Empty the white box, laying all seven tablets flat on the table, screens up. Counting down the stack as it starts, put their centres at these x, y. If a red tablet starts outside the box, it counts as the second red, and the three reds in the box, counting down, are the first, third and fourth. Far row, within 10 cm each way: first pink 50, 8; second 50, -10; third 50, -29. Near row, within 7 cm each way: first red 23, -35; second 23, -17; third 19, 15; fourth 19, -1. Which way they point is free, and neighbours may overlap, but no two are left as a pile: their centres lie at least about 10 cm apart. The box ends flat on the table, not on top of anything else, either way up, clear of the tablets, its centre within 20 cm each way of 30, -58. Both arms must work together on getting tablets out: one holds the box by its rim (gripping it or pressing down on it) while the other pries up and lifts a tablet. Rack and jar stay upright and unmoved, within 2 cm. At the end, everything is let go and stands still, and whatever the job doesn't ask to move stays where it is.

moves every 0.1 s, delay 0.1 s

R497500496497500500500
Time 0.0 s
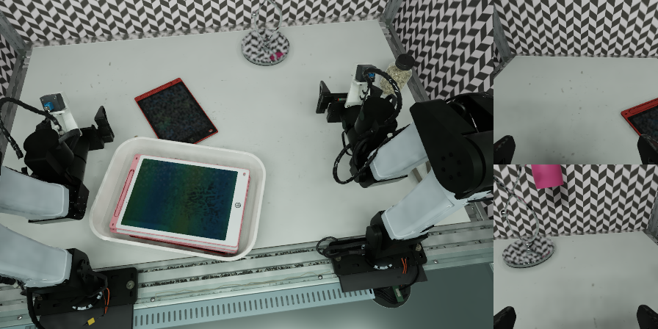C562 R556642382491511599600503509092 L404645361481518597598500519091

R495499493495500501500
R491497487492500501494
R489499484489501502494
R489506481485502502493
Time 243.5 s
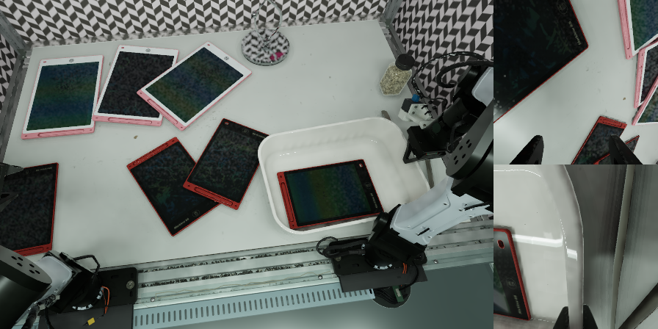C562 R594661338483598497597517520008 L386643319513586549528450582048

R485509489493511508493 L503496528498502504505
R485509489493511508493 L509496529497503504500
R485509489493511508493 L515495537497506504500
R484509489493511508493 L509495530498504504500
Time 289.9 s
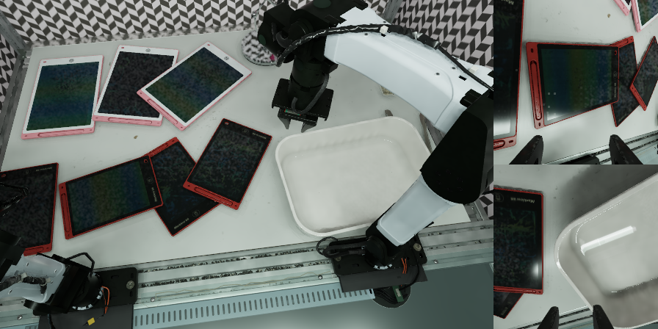C562 R526634342500600499596500472035 L393640305542575550576440525049

R516496496500498500518 L503498501500499497500
R514496495500498500509 L502498501500499497500
R510497496 L502498501
R509498496500499500518 L502498501
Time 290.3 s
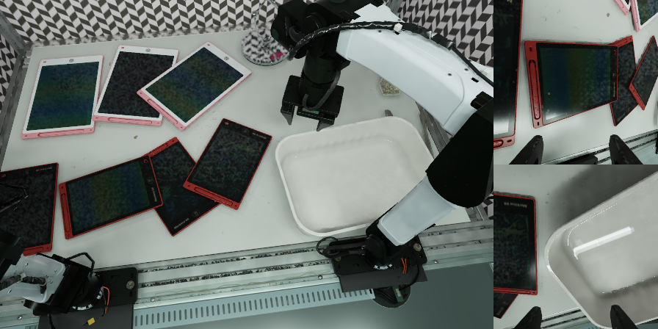C562 R529632343500600499596500472052 L393640305543575550576440526049

R510498496500499500518 L502498501
R511498496500500500510 L502498501
R511497496 L502498501
R508498496 L502498501
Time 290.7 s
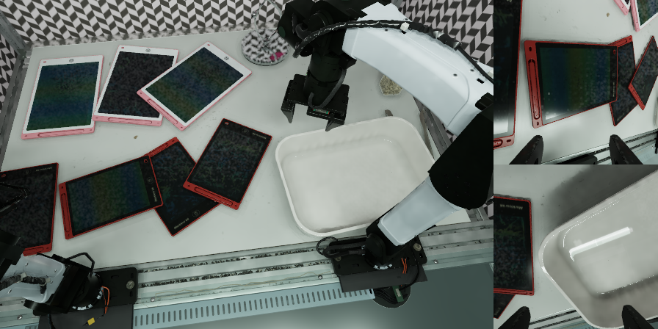C562 R531632343500600499596500472070 L393640305543575550575440526049

R506499496
R504500495
R503500495
R503500495
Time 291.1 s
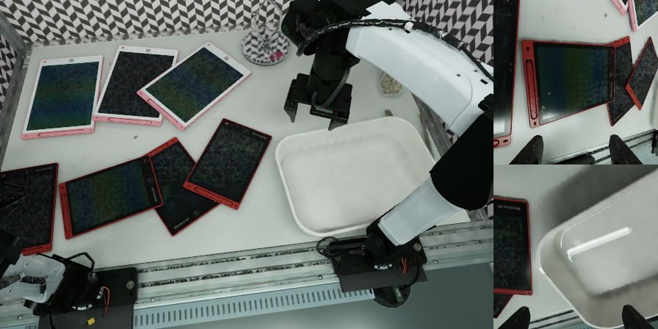C562 R533632343500600499596500472070 L393639305544574551574439526049

R503500496
R502499496
R502499496
R502499496
R502499496
R502499496
R502499496
R502499497
R502500498
hold
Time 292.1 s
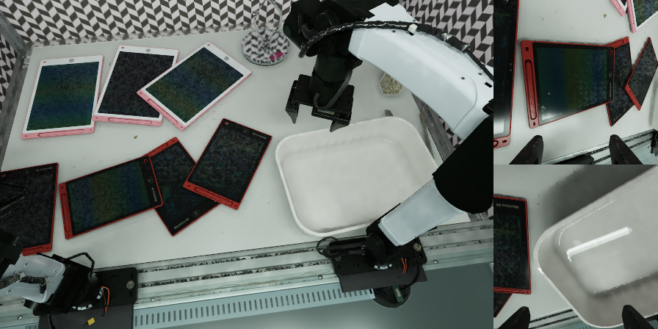C562 R533631342500600500596500473070 L393639305544574551574438526049

hold
hold
hold
hold
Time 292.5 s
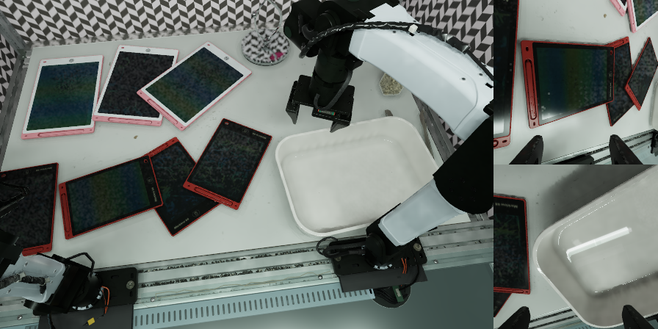C562 R533632342500600499596500473070 L393639305544574551574438526049

hold
hold
hold
hold
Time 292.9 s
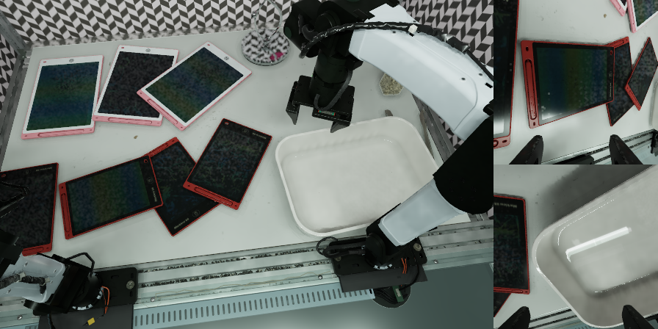C562 R533632342500600499596500473070 L393639305544574551574438526049

hold
hold
hold
hold
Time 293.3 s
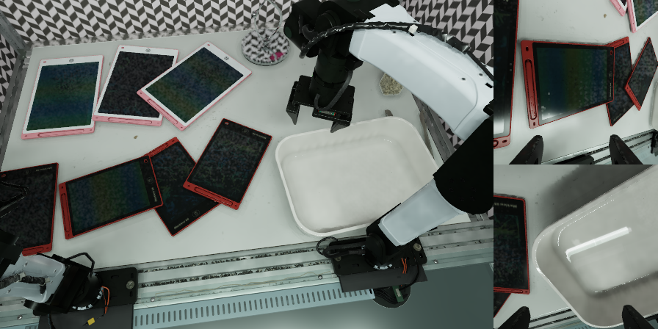C562 R533632342500600499596500473070 L393639305544574551574438526049

hold
hold
hold
hold
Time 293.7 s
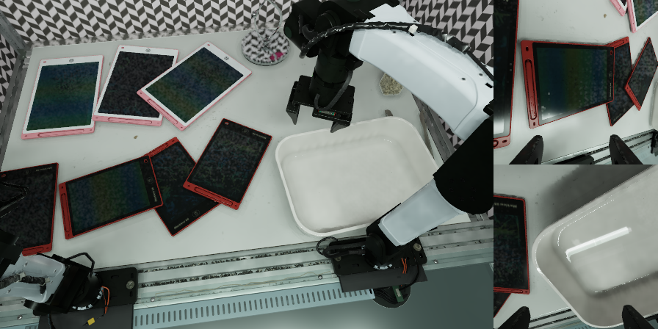C562 R533632342500600499596500473070 L393639305544574551574438526049

done
